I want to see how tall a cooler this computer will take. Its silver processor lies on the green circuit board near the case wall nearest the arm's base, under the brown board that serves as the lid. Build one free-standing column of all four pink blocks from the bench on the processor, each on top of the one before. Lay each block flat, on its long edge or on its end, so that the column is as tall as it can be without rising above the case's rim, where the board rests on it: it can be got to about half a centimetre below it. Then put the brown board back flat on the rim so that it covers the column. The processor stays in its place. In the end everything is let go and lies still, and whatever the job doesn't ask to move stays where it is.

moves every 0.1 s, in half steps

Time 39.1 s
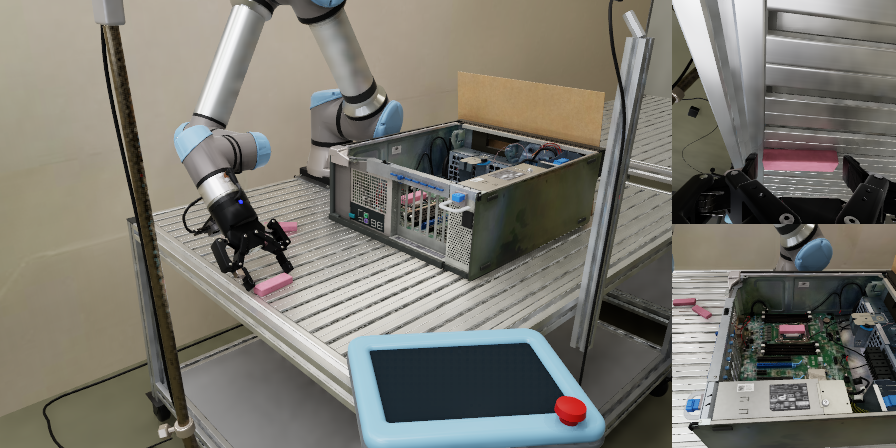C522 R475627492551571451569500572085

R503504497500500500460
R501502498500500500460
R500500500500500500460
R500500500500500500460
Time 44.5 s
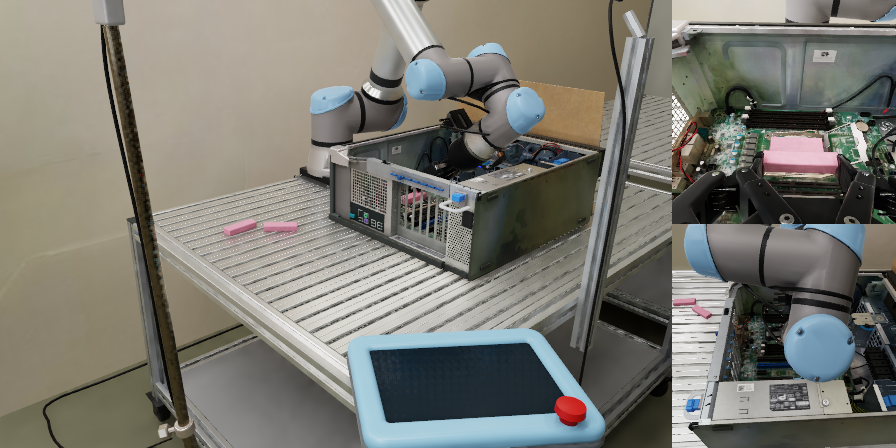C522 R555607577453568557577500564073

hold
hold
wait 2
R493504509
R487508515
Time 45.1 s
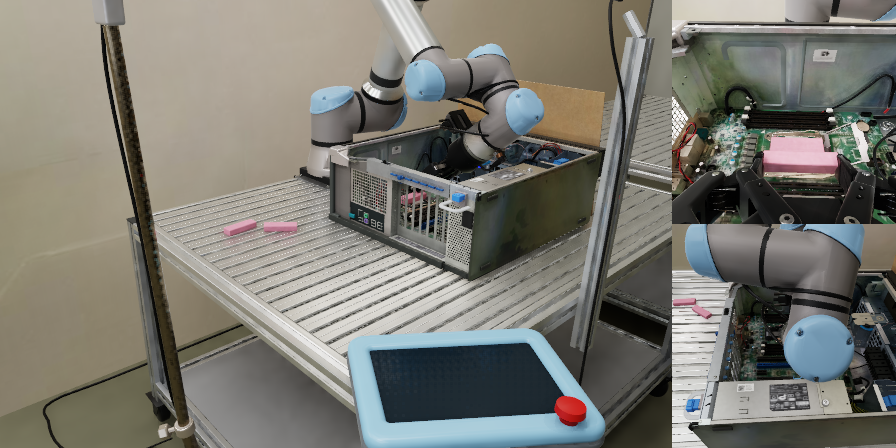C522 R554608578453568557577500564073

R484508520
R484508518
R484508518
R483508518
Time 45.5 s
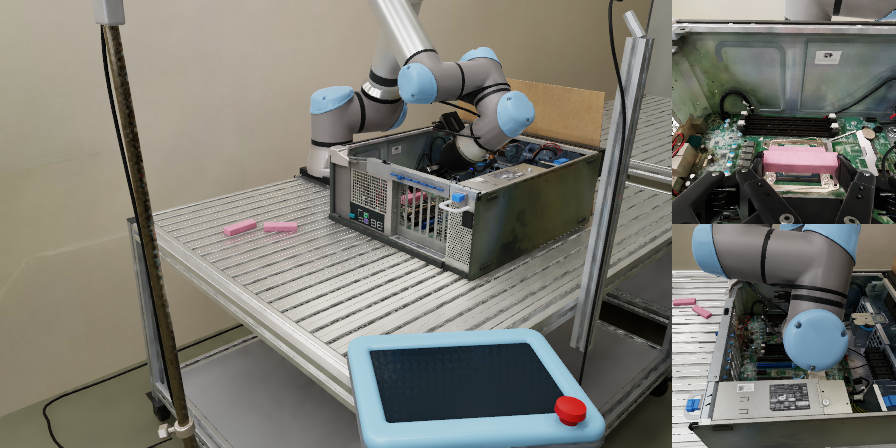C522 R551610581453568557577500564073

R482506520
R484508520
R487510517
R488512513
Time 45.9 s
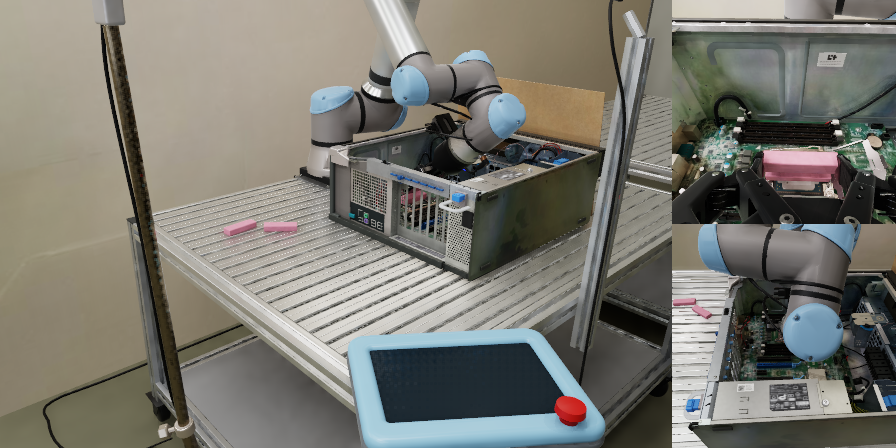C522 R548612585453568557577500564073

R494512507
R498510501
R501508498
R500508500
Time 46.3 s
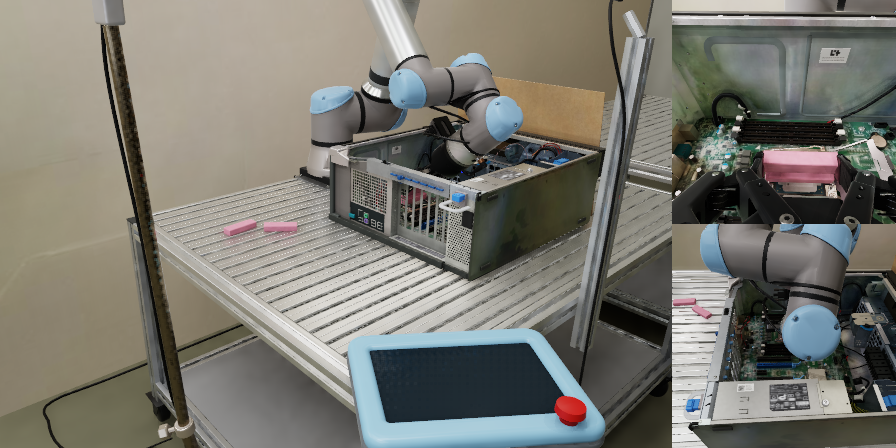C522 R548613585453568556577500564073

R499506502
hold
R500500500502500501514
R500500500502500501512
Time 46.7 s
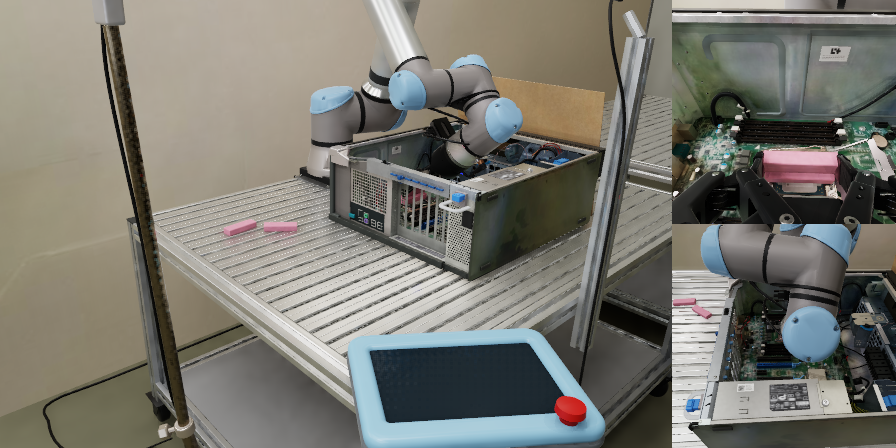C522 R547614585453568557577500564076

R501500498502500501512
R500502500500500500507
R506492493
R511482489
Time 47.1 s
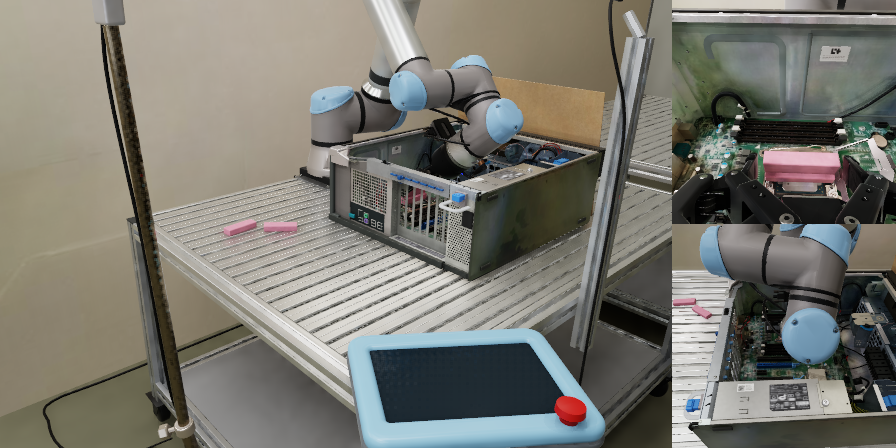C522 R548613585453567557577500564085

R515474483
R511482489
R512482487
R512480487
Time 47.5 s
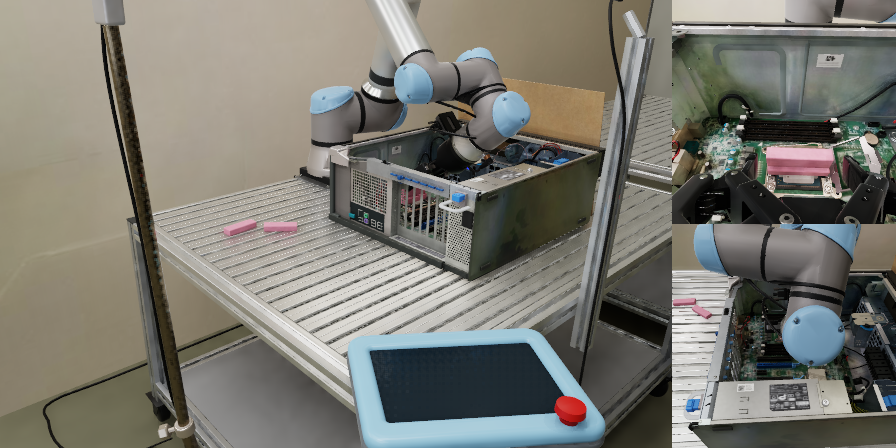C522 R550609582453567557577500564085

R515476483
R511484489
R506492493
hold
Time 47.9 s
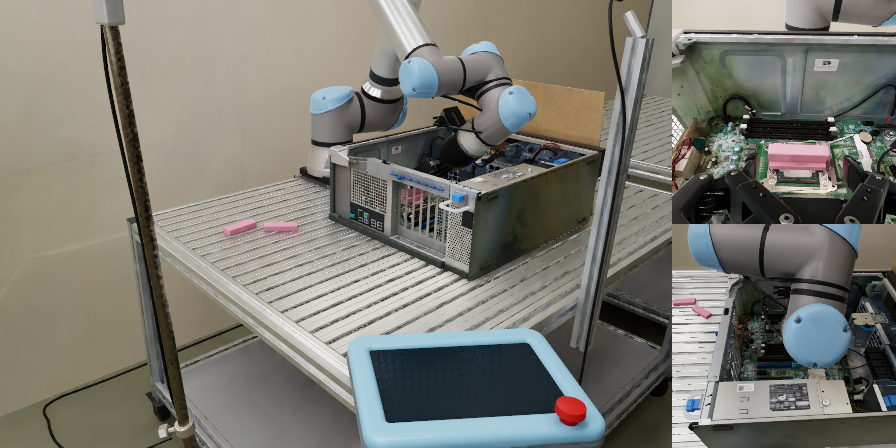C522 R552607580453567557577500564085

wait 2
R498480493500504492500
R487428473499516473500
R472358451495530451500
R457302440487536434500
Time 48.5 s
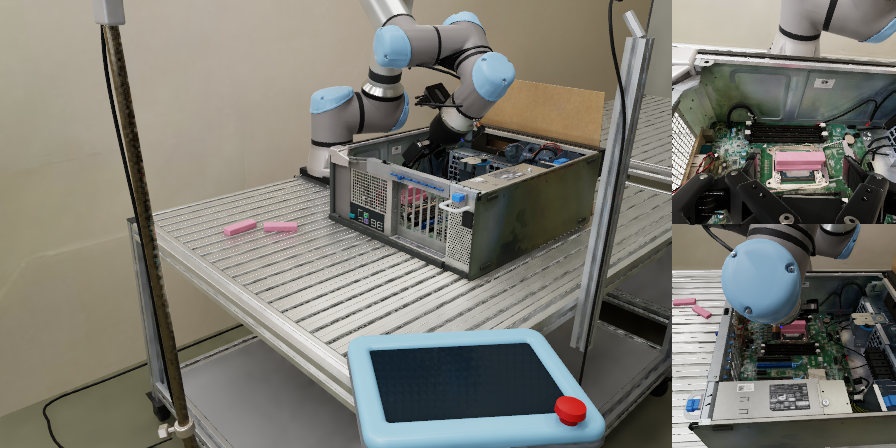C522 R548591575475575560582484555085

R448284448478534430500
R450304465474528439500
R466366482478518461500
R485438496488508482500
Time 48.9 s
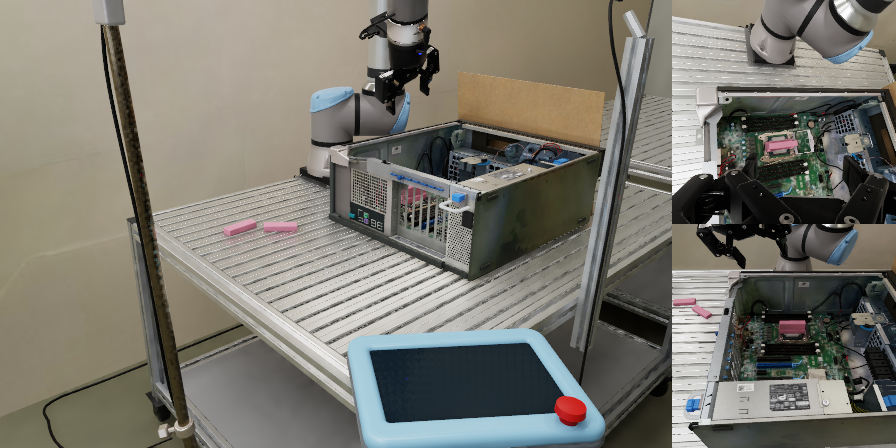C522 R541560568511586550581463545085

R498484501497502495500
hold
hold
hold
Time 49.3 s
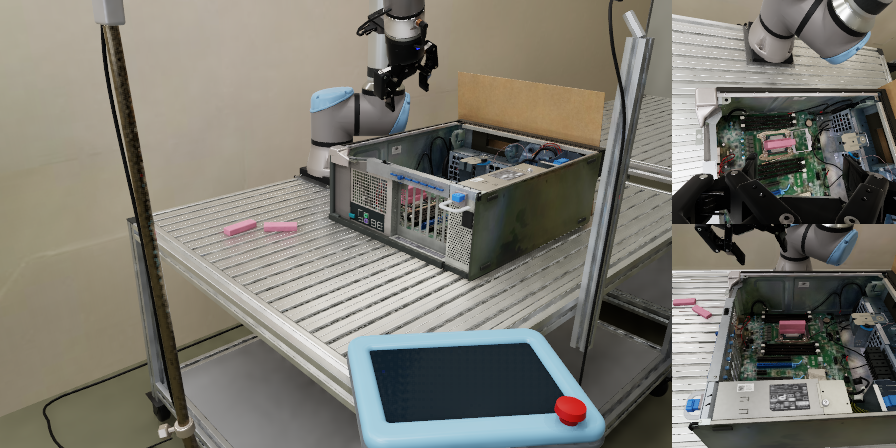C522 R540559569513586550581462545085

hold
R497502497
R489510489497500495500
R475524477497502489500
R461540468495502482500
R447552460492504477500
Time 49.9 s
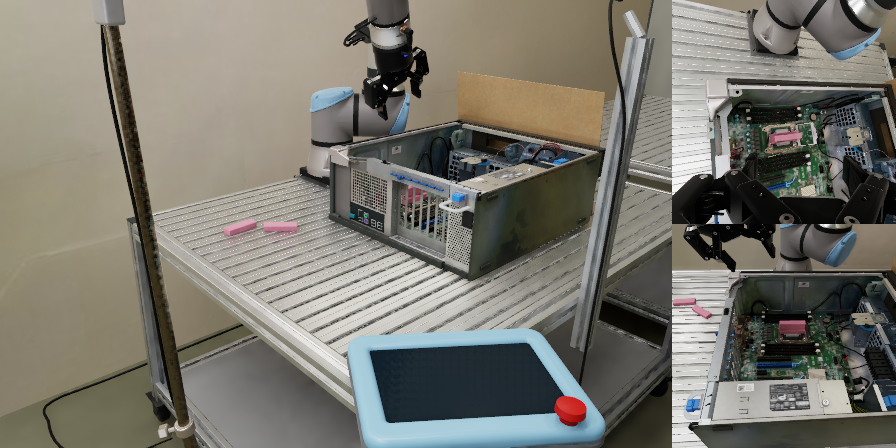C522 R535563564520586547578457545085

R434562454489504474500
R418572450486504469500
R406578451482504468500
R395584454476504466500
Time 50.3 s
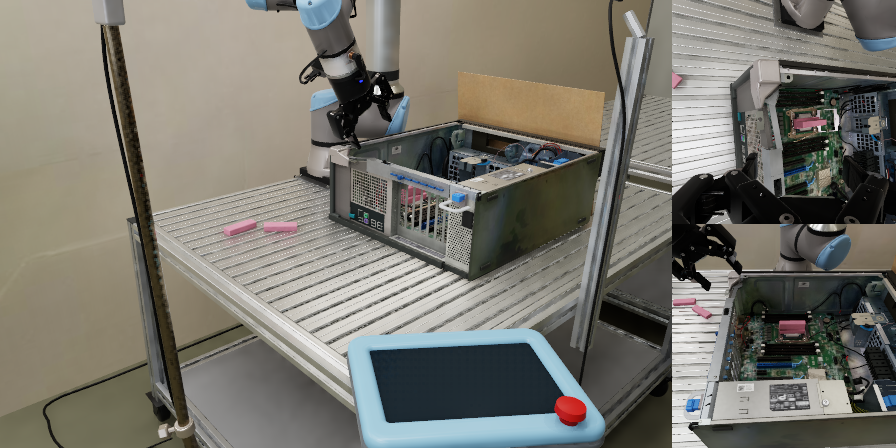C522 R520576555538585538570448548085

R385586459470506467500
R376588467465506469500
R369586478460508472500
R368584488456508477500
